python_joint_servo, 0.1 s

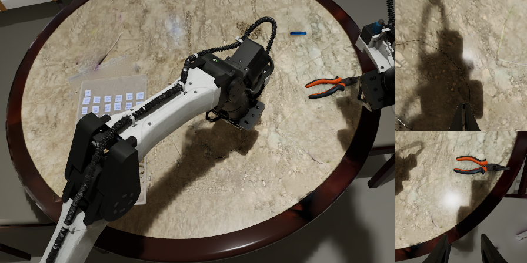R joints 0 102 88 -53 -8 -18, 420 -287 167, 39 14 -91, 34 -94 0, 40. L joints -39 143 127 -56 1 -6, 434 -47 59, 25 -22 -94, -56 -83 5, 3. Camera 10 -17 727, 50 10 -86, 5 -99 -9
right.servo_j([-0.003, 1.779, 1.527, -0.919, -0.141, -0.321])
right.gripper.move(0.040)
left.servo_j([-0.687, 2.489, 2.225, -0.971, 0.011, -0.100])
left.gripper.move(0.003)

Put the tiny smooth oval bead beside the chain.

left.servo_j([-0.707, 2.538, 2.254, -0.931, 0.005, -0.099])
left.gripper.move(0.000)
